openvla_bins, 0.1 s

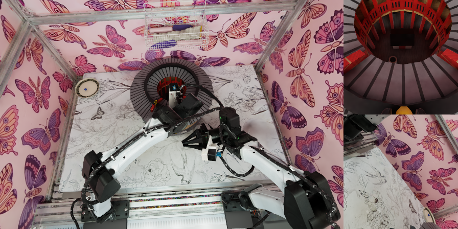R 53 110 662, -97 25 1, -22 -86 -46, 12. L 11 -30 742, -6 -31 95, 100 -9 3, 20. Camera 869, -1 -44 -90

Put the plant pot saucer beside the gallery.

128 128 128 128 128 128 32 129 130 123 128 128 128 55
